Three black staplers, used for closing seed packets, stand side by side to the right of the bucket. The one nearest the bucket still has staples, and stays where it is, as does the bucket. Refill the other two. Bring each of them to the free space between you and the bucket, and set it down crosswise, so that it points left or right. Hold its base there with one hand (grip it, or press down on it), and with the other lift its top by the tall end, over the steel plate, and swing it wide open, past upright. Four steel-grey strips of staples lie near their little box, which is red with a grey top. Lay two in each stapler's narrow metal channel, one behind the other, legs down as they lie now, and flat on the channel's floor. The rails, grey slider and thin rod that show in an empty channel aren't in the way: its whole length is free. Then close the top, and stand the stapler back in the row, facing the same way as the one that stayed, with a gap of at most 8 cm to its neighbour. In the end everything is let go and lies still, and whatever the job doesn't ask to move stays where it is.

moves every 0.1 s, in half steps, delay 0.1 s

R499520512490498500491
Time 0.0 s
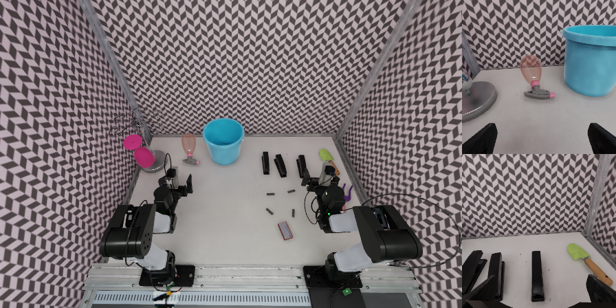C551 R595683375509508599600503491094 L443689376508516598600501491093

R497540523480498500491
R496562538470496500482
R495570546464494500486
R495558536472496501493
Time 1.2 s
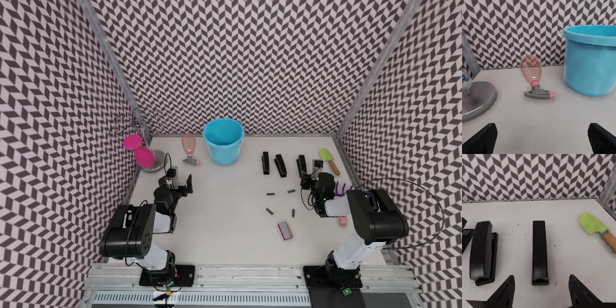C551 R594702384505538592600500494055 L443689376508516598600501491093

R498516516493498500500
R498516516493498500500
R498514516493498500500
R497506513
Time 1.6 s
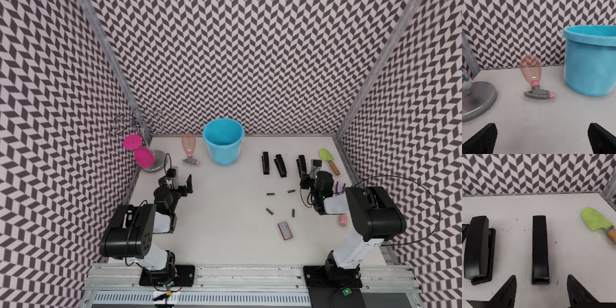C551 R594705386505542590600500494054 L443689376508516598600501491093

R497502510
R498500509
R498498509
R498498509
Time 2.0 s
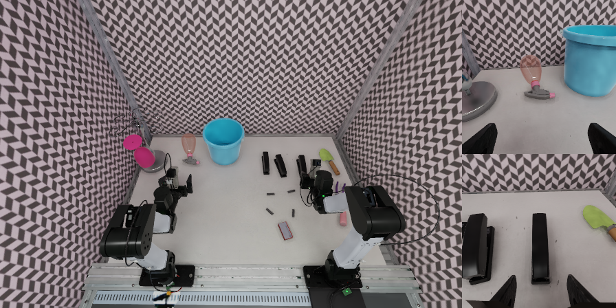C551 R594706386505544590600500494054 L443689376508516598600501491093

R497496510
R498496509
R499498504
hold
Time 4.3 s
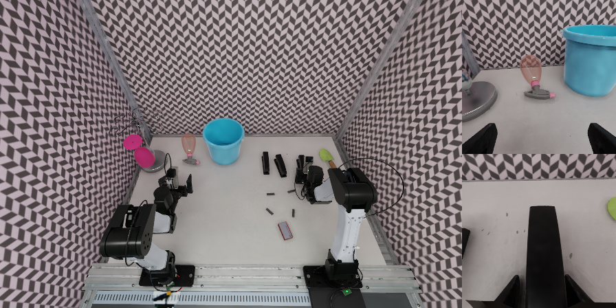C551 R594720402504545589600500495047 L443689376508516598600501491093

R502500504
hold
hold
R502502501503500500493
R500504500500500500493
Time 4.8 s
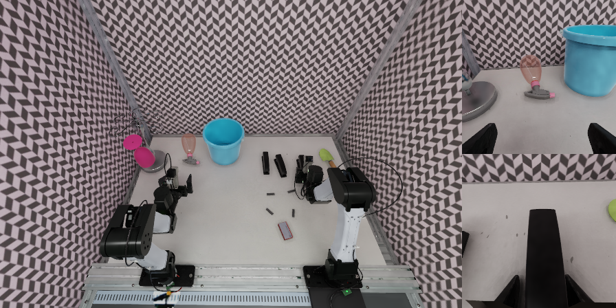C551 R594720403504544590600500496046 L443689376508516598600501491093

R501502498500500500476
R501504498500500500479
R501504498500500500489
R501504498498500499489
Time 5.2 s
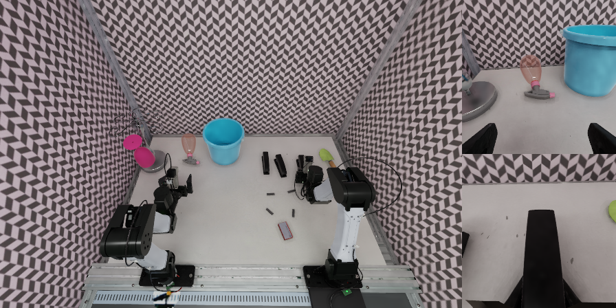C551 R594720403504543590600500496031 L443689376508516598600501491093

R501504498498500499489
R501476488
R500450480
R499440452498494499490
R500434432502488501490
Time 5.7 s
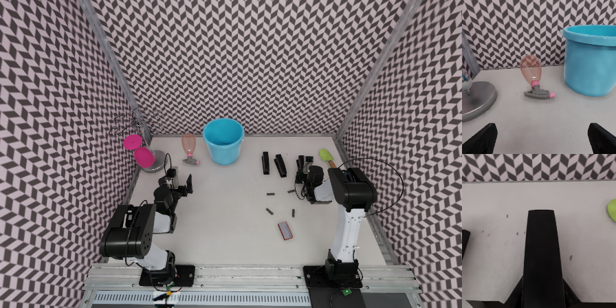C551 R594720401503546589600500496031 L443689376508516598600501491093

R498432423507482500490
R496442424509478502490
R490450424512474501490
R486454423513470500490
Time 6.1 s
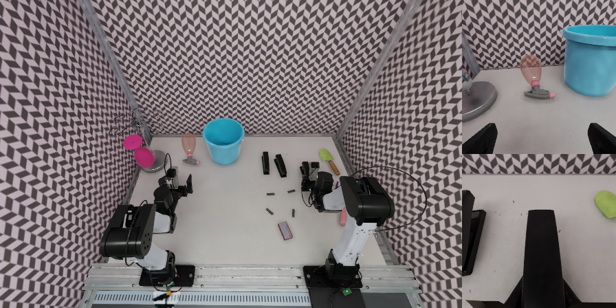C551 R596716386498549587600501502031 L443689376508516598600501491093

R485456448514476501490
R473450454520472500490 L511508499499512502500
R463446454522466501490 L522516497498526503500
R463448454520468500490 L525518497496530505500
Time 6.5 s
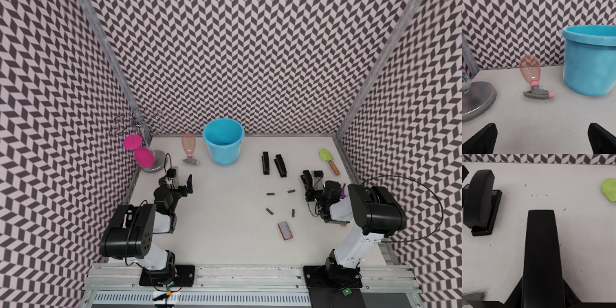C551 R595717374488551585599502513031 L443690375510517598599501489093

R440448469520460500490 L534520496496538505492
R417452487520452500490 L544516496498546506492
R426460494517460501490 L538512499501538506500
R415466495513458503490 L539508502501540506500
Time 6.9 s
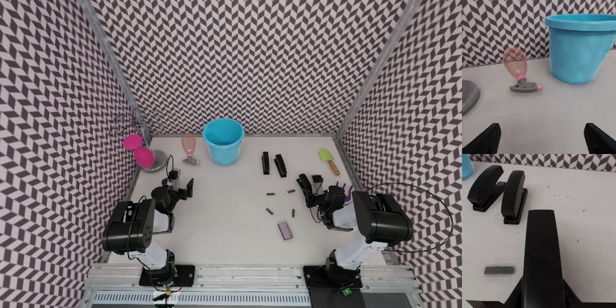C551 R588714369474548584596502528031 L446694374525521594597500474086

R410468499512458501490 L539504505502540507500
R408470502510458503490 L534502506502538507500
R403468509510456503490 L536510502501540506492
R401470510510456503490 L538516499498544506492
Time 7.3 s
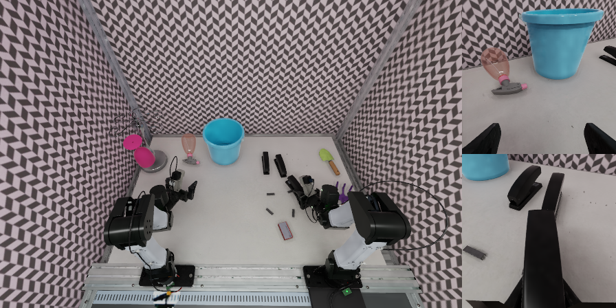C551 R576713367458547578589502546031 L451696374540522589591502458084

R407476507509460502490 L536516500498542506500
R405480503508458503490 L537516498498542506500
R403482501506458505490 L539518495498544506500
R409480503506460505490 L535520494496540505500
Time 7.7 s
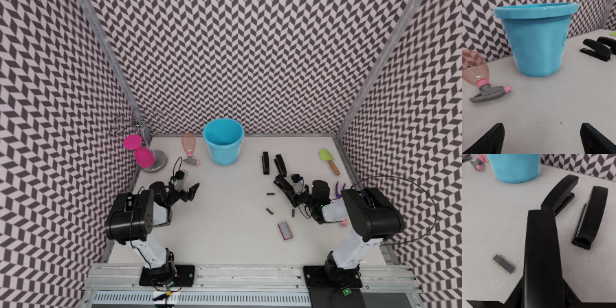C551 R563712369444546569578502562031 L456698374555525580582503442078

R405478503506458505490 L533522493496540505492
R402478500505456504490 L534522491495542504492
R407480499505458504490 L532522492495540504500
R402484496505456504490 L533522490495542504500
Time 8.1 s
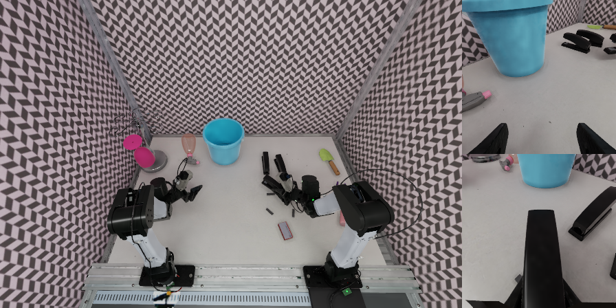C551 R549712370432546557565501576031 L460701373568528568570503429071

R402486493504456505490 L534526488495544504500
R408488492502458504490 L533526487493540502500
R406484491502456504490 L535526484493542502492
R405482490502456504490 L536526480492544501492
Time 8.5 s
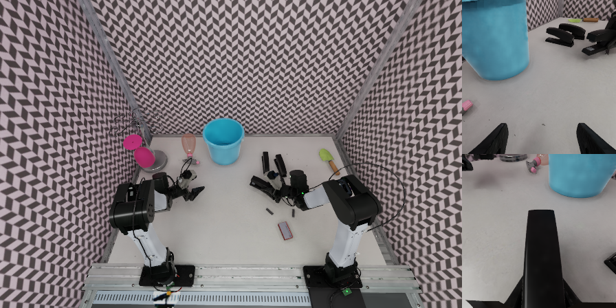C551 R536713371422546543549501587031 L464704374578531555557504418069

R410484489501458506490 L536524480492542501500
R405488485501456506490 L540524478490544500500
R405490483499454504490 L542526472488546499500
R409488483499456504490 L539524472490542497500
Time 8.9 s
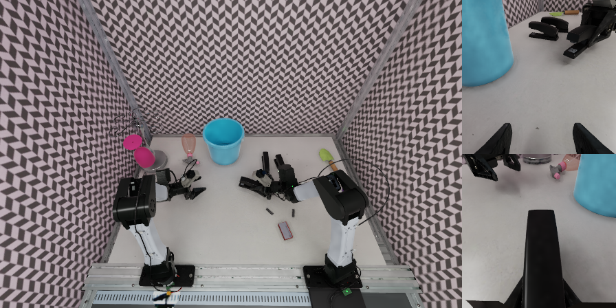C551 R523713372415545529532501595031 L467708374585535540541505409063

R412488480499454504490 L540524468488544499493
R420492479498456506490 L540522465487544497493
R429496478496460505490 L537518468488542496500
R447506474495470504490 L537516465486540495495
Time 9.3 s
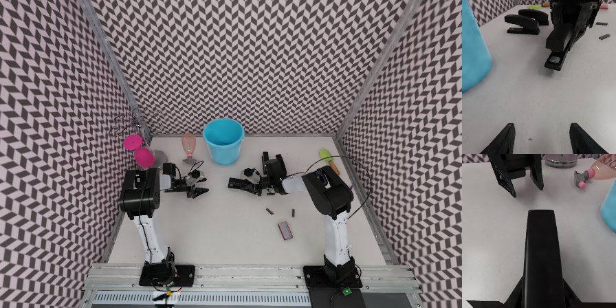C551 R510714373412545513514499599031 L471712374589539523523504403056

R462510474495478504490 L536514460485540493495
R473510477495484506490 L535510461485536493500
R477502480497488508490 L527502465486528492500
R478494486500490507490 L518496466486518492500
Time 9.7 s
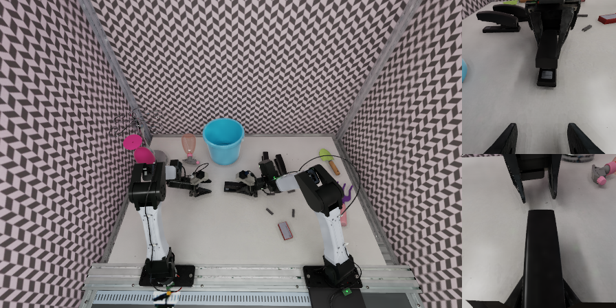C551 R506719372412546505507502600031 L475715373591541506505504400052

R479490489501490508490 L511492473486510492500
R479494489500492507490 L510492480488504493500
R481500488500492507490 L509492485488502493500
R483504487499492504490 L510492487489502491500
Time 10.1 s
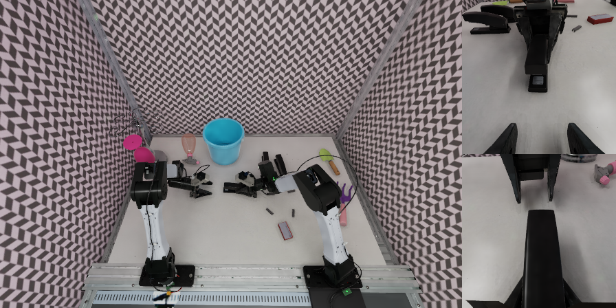C551 R505720372411545505506501600031 L476716371591541501500502400052

R484506485498494503490 L509492489490502493500
R485504486496494502490 L506492492492502494500
R487504485494494501490 L504494495495500496500
R489504484494496501490 L503494500
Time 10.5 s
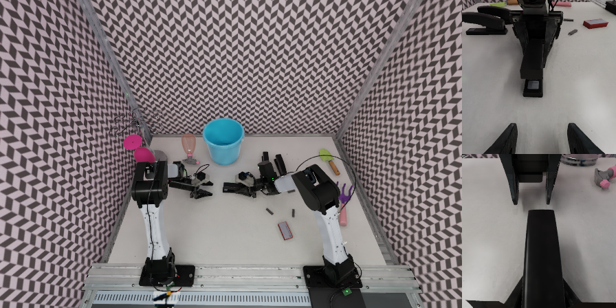C551 R504720372410543504504499600031 L477715369592539498499499400052

R489504484494496501490 L503498500
R489504484494496501490
R491504486496496499490
R493504487496496499490
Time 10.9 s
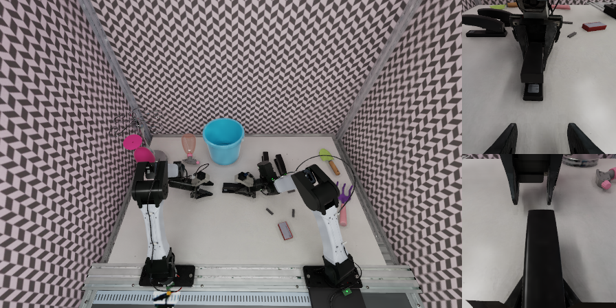C551 R503720372410543504504499600031 L477714369593538498499498400052

R497504490
R499504494
R501504496
R502504497
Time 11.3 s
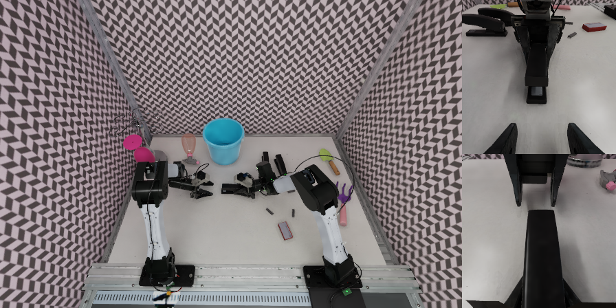C551 R502720371410543502502500600031 L477714369593538498499497400052

R502504497
R502504497
R502504497
R502504497
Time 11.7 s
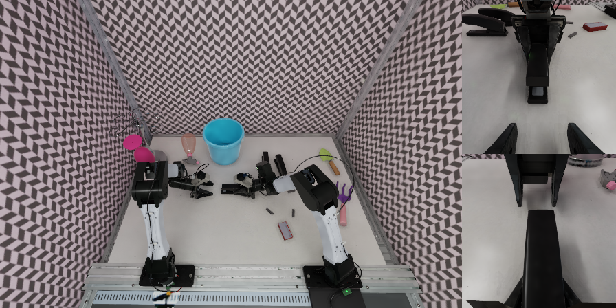C551 R502720371410543502502500600031 L477715369593538498499498400052

R502504497
R502504497
R501502498
R502504497
R501504498498500499520
R501504498498500499520
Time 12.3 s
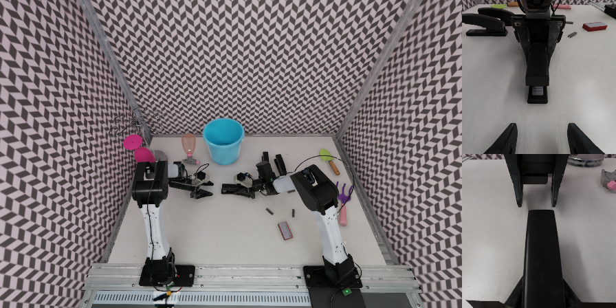C551 R502720370410543501502501600033 L477715369593538498499498400052

R503502500498502499515
R503502502
R502504504
R503504502
R496482505501502496500 L522504504
R492460504502502491500 L545510507
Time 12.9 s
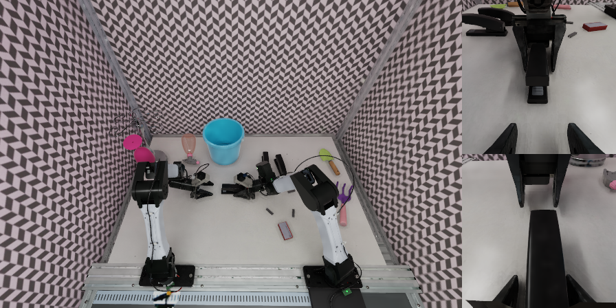C551 R502720370409542500501502600050 L478715369593538498499497400052

R492460504502502491500 L542508507
R479448504503502490505 L539506512
R471438508506502492505 L527500521
R466430514508500493500 L523502520
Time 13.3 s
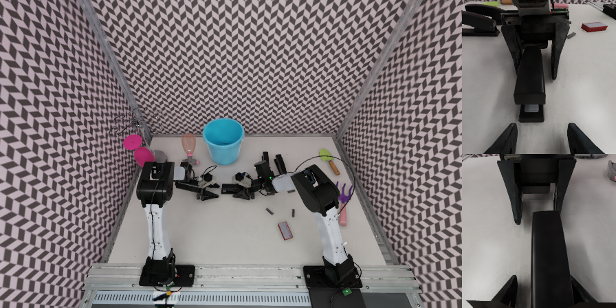C551 R501720369412548499502506600053 L485718368592538496497496400052

R467424517510500497500 L521500519
R473422522513502500500 L519498515
R476422522515502504500 L517500513506498499494
R474424521516502505500 L516500512504498501494
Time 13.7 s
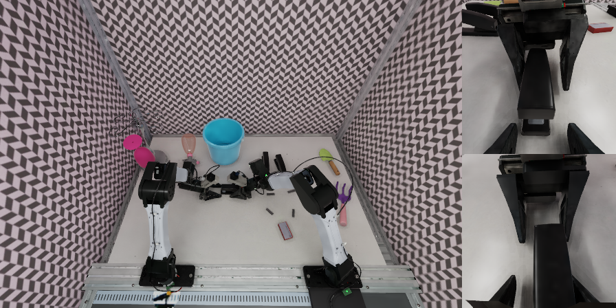C551 R498719368415553497502508600054 L488719369593538496498495400051

R470422522515500507500 L516502512
R469420524517500508500 L517502511
R466420524517500508500 L515504509
R473424522517500508500 L513506510
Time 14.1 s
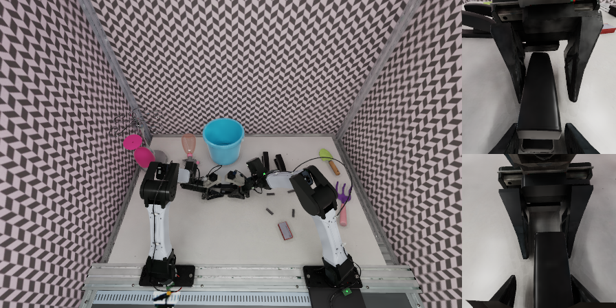C551 R496717368417555497502508600054 L491719369593537496498495400046

R479430521515502509500 L507504510
R485432523515502509500 L501502511
R485432523514502511500 L499504512
R485432523514500511500 L498504509
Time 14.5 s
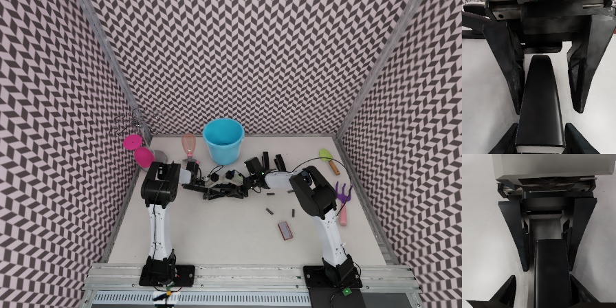C551 R495716368417556497502508600054 L492719369593537497498495400046

R485432523514500511500 L498504509
R486436522514500511500 L498504506
R491450515511500509500 L499502504
R495476506506500505500
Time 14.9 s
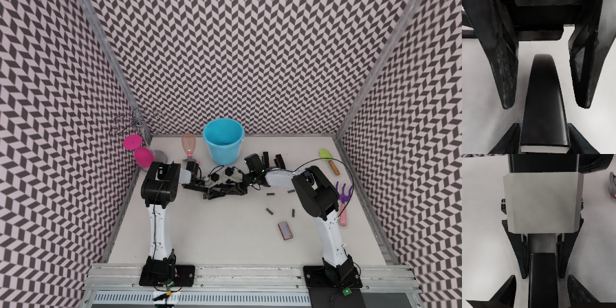C551 R493710370416554500502503600054 L492719370592538498499497400046

R498498503
R500508500
R500508500
R501508498
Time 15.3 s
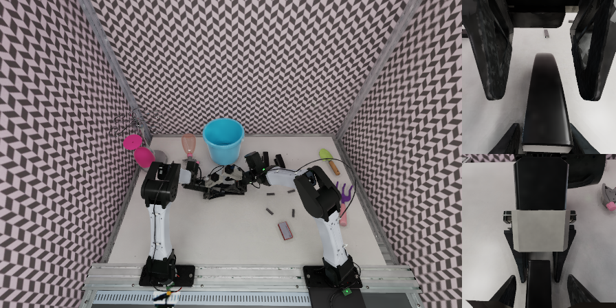C551 R493707371415552501502501600054 L492720370592538498499497400046

R501508498
R501510498
R501510498
R502510497
R502510497
R501510496
R495514496 L498500499498500499492
R490516497 L496502499501500498492
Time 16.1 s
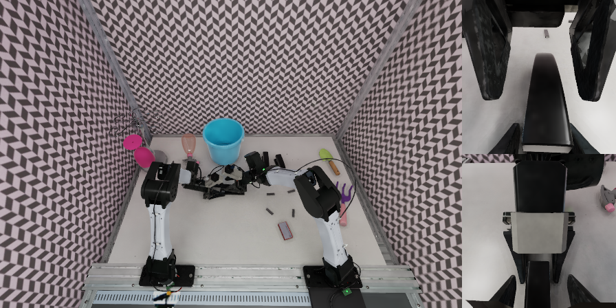C551 R492707371415552502502500600054 L492720370592538498499497400045

R485520496 L494502498
R484520498 L494502498
R484518501 L494502498498502499480
R484512505 L495502496498502499480
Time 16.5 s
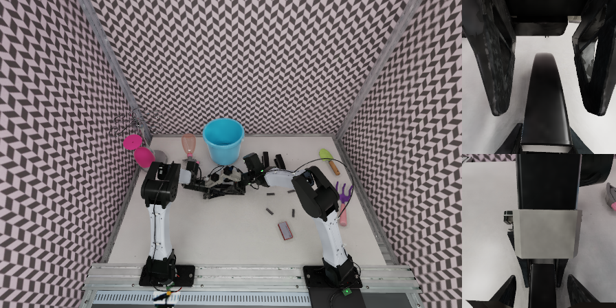C551 R491709370415552500501502600054 L492720370592538498499497400035

R483510509 L497502498498502499488
R487506510 L498500499501500498488
R491504511 L497500500498500499488
R494502511
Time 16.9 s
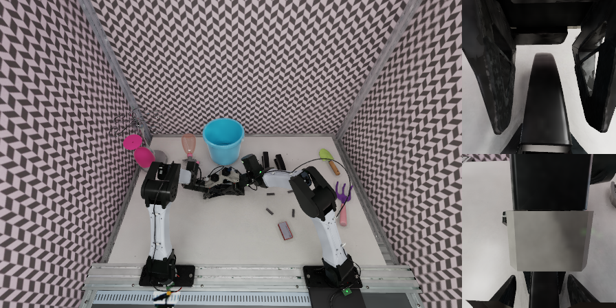C551 R489710369415552500501502600054 L492720370592538498499498400032

R494502511
R496504509
R496504509
R497504508
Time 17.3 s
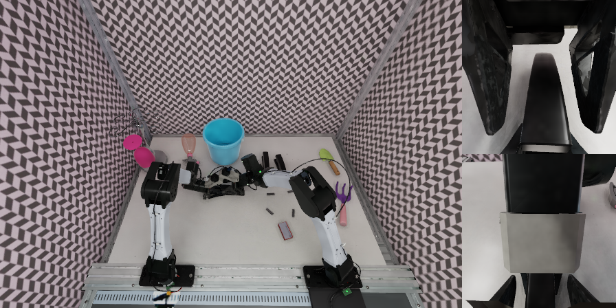C551 R489710370415552500501502600054 L492720369592538497498497400032

R498502503
hold
hold
hold
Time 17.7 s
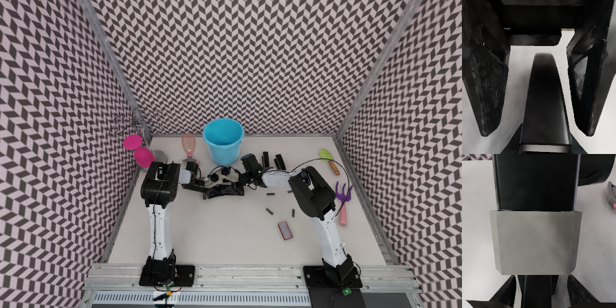C551 R489710371415553501502501600054 L492720369592538497498496400032

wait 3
R501500498500500500495
R501500496500500500495
R501500496500500500494
R502500494500500500494
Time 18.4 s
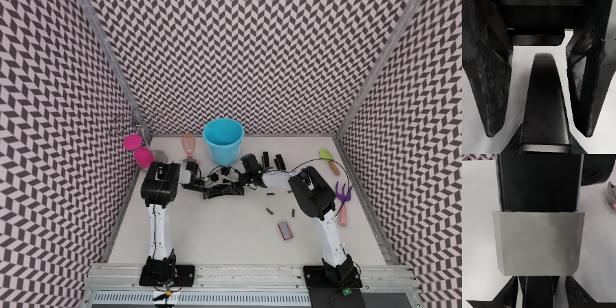C551 R488710371415552501502501600050 L492720369592538497498496400032

R502502494500500500494
R502502494498500499494
R502502494498500499494
R505504494498500499494
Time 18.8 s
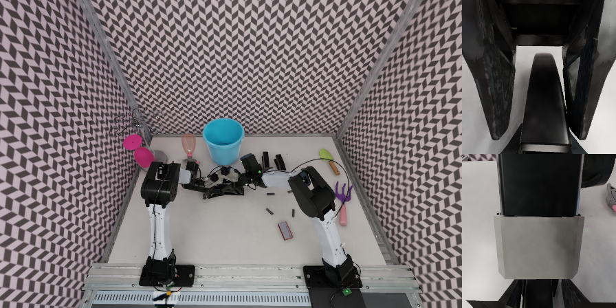C551 R488710371415552501502501600041 L492720369592538497498496400032

R505504494498500499494
R504502495498500499494
R502498497500500500494
R500496500500500500494
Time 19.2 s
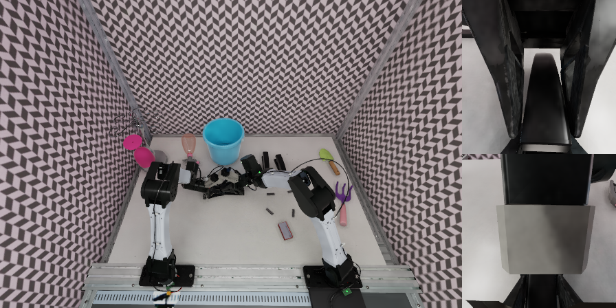C551 R488711370415553501502502600033 L492720369592538497498497400032

R500496500500500500494
R500494500502500501494
R500494500502500501494
R500494500500500500495
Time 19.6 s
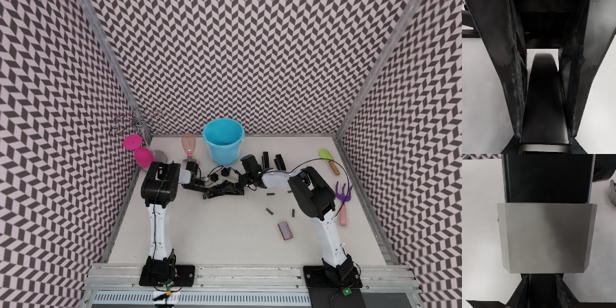C551 R489711370415553501502502600028 L492720370592538497498497400032

R500496500500500500495
R504482501500500500507
R510468500
R518452499501500498500
R528436499
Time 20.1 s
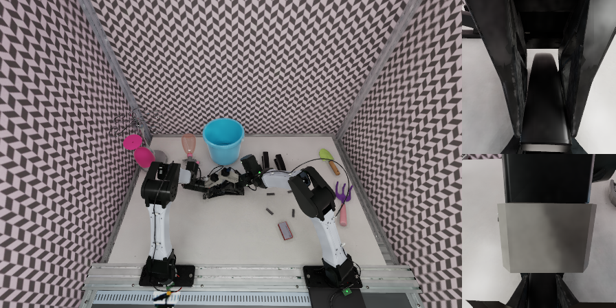C551 R489711370415553501502502600028 L492719369593537497498496400032

R541424499500500497500 L497506500
R551422496498498496500 L497506500
R569430495499496494500 L497506500
R582438495499496494500 L497506500
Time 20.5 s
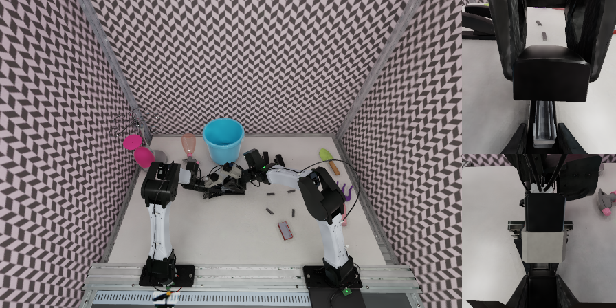C551 R493700370416554503504501600028 L492719369593537497499495400032

R593450493499494494500
R599462493499494494500
R579480492498494496500
R579494492499494494500
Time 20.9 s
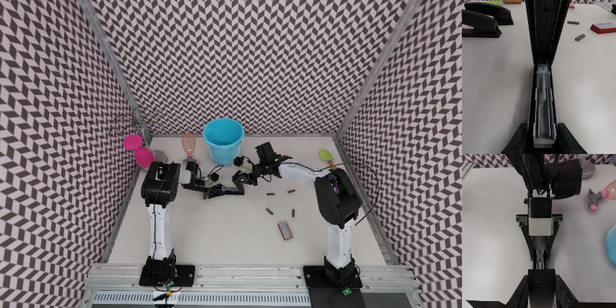C551 R505692370417556502504501600028 L492720370593538497499496400032

R586504493499496494500
R576508493499496494500
R585522495498498493500
R586534496499498492500
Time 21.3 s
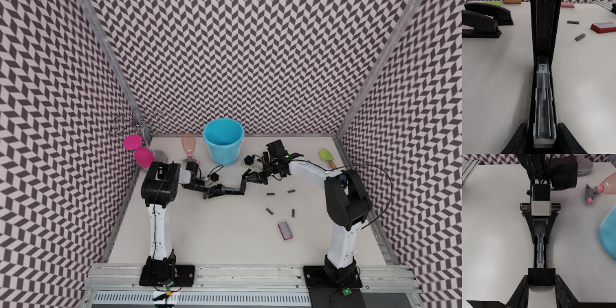C551 R515690370417556501502501600028 L492720370593538497499496400032

R574534496499498492500
R574548496499500489500
R572560498499500489500
R575574497498500486500
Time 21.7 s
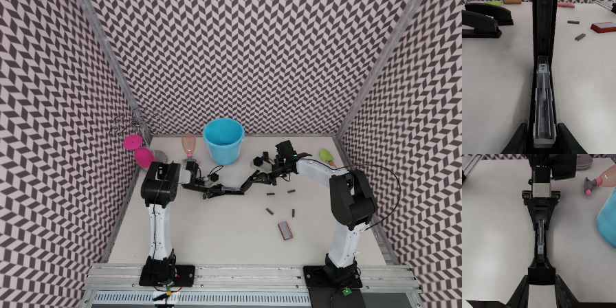C551 R525692369417556501501501600028 L492720370593538497499497400032

R572586498497500485500
R557588498498500486500 L502500497
R547592498497500488500 L502500497
R533578500497500488500 L502500497
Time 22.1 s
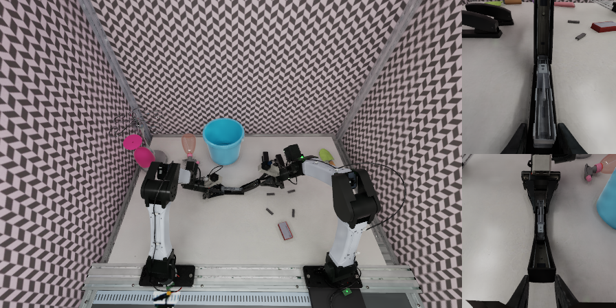C551 R534699369419558502502500600028 L491720370592538498499497400032

R520562500496498489500 L502500497
R510542500496498492521
R506532499496498495521 L502500497
R504526498495498496513 L502500497
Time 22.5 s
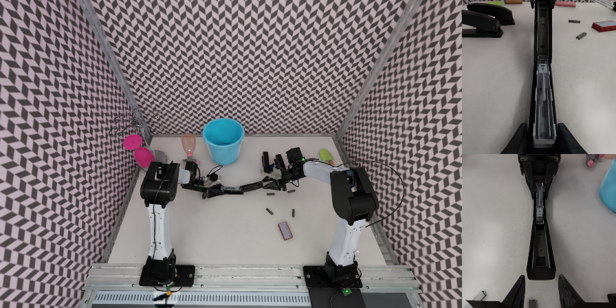C551 R537705369421561502503500600042 L491720370592538498499497400032

R502518497 L502500497
R515496497 L502500497
R528468496 L502500497
R532428484500512500500 L502500497
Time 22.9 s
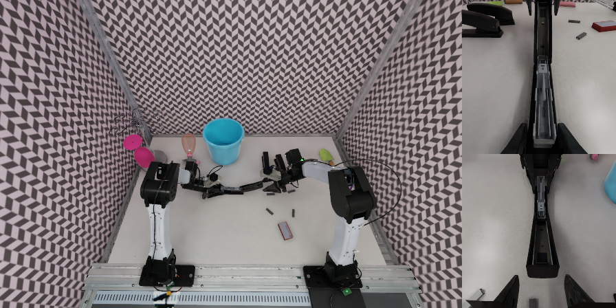C551 R538707369422562500502502600048 L491720370592538498499497400032

R533398473502524501500 L502500497
R526380449503536502495
R521380440500544503495 L502500497
R518422433496550502494
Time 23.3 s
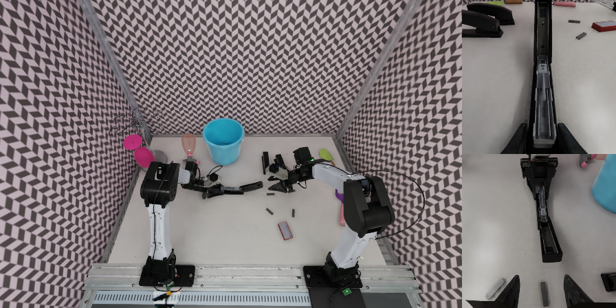C551 R542694363423562510512499599045 L491720370592538498499497400032

R517458432493552502500
R516502437493554502495
R517524448498558503500
R516540467502556504495
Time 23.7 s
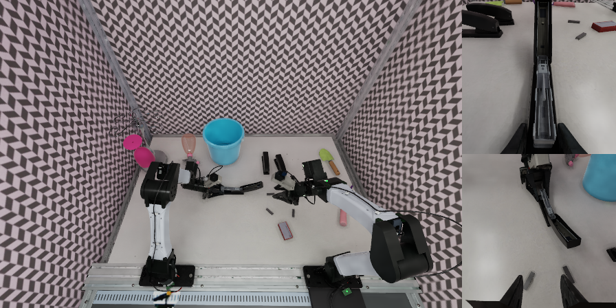C551 R545690348427564525533502594039 L491720370593538498499497400032

R513546480506552505500
R512538497508546506500
R508530506511542506500
R507520513514538508500
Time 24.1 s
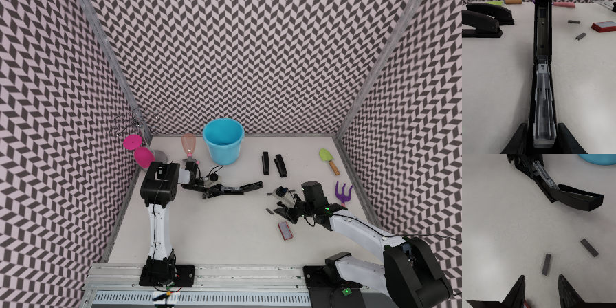C551 R548703339436567536552504585036 L491720370593538498499497400031

R503512515517534508500
R504506518515530509500
R501494521515524509500
R500488523515522509495
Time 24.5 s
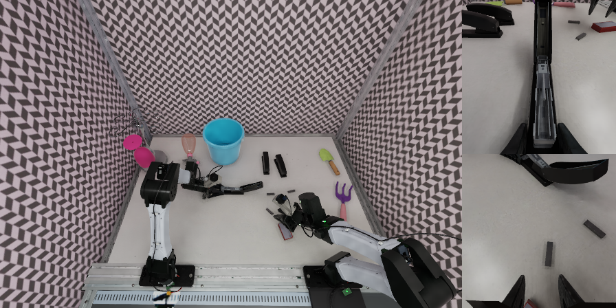C551 R549711336441568544562503578036 L491720370593538498499497400031

R500488520514518508495
R499492514511516509500
R500494513510516507500
R499496512510514507500
